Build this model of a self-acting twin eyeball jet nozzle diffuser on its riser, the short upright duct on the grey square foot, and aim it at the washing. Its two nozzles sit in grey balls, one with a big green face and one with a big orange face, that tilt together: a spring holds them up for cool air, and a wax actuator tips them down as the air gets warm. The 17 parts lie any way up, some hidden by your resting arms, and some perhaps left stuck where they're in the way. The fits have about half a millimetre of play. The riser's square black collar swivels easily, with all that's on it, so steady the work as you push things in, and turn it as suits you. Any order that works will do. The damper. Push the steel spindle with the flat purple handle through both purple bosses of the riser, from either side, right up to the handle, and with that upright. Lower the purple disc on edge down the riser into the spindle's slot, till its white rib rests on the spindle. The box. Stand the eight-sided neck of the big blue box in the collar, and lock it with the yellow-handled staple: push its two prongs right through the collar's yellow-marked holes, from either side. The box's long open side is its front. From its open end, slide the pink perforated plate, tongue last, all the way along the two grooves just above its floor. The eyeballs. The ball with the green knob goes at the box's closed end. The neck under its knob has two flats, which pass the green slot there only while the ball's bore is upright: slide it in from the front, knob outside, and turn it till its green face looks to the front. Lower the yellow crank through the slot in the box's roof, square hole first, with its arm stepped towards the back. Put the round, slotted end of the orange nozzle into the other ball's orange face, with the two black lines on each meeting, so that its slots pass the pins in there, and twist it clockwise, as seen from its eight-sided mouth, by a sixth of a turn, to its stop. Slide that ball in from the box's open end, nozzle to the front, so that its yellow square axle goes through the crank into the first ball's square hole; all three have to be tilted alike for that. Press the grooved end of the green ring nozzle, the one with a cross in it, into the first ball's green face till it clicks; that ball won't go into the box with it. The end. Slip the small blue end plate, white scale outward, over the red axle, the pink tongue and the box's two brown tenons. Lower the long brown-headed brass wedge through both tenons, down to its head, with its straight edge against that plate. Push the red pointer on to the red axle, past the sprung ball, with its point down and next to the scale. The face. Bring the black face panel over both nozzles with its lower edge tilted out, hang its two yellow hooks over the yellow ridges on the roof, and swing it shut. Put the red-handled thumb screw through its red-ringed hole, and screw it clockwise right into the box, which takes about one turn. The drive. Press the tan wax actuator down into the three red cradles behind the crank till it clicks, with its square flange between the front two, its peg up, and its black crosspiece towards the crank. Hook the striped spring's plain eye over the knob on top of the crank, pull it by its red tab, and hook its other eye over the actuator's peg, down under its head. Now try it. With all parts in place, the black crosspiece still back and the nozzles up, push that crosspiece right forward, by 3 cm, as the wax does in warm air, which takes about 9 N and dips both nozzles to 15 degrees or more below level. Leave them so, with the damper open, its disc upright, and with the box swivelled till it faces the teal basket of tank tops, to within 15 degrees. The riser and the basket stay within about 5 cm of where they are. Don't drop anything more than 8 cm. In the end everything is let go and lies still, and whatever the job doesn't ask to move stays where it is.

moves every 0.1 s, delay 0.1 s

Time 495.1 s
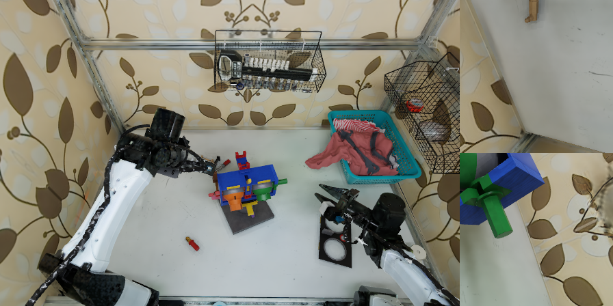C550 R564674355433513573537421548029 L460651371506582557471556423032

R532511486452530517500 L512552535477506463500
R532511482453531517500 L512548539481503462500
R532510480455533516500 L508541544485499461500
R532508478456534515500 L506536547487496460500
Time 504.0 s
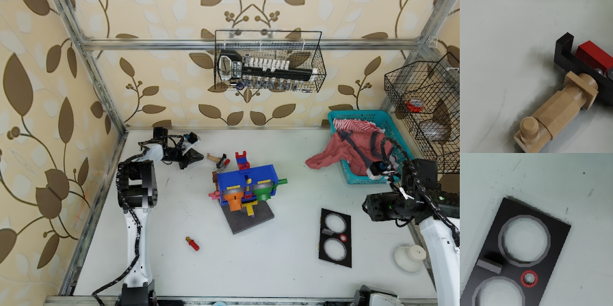C550 R595672339495588547599500511029 L469718423585547524529496404000

L471483494
L464476493
L462469493502499500500
L466467492
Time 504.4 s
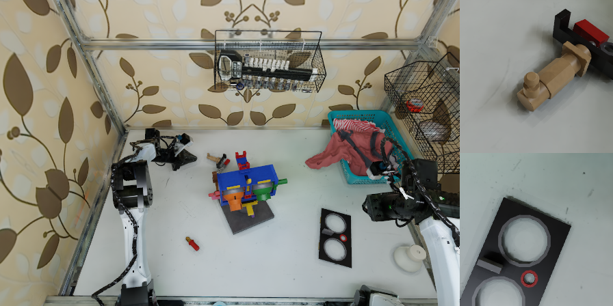C550 R595672339495588547599500511029 L461717421585547524530494405000

L470466491
L479466493
L485468495503501499500
L492475495
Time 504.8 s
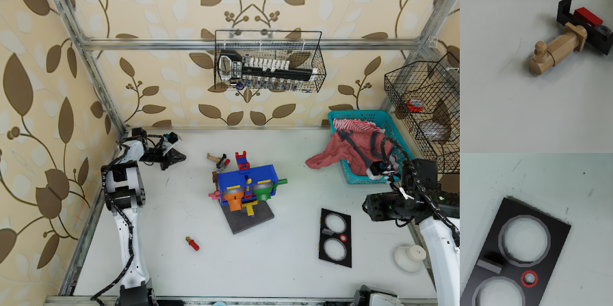C550 R595672339495588547599500511029 L451713419585547525531494405000

L496478497
L498479499
L498479501
L498479501
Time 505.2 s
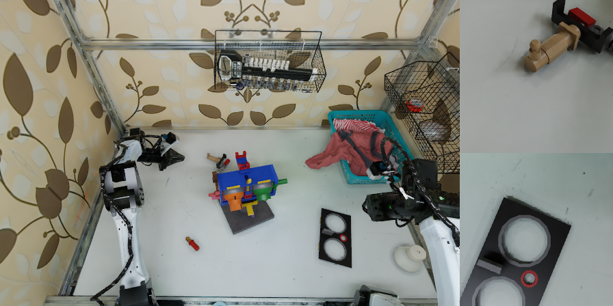C550 R595672339495588547599500511029 L450713418585547524530494405000

L498479501
L497479502503500500500
L497480502503500500500
L498483502503500501500
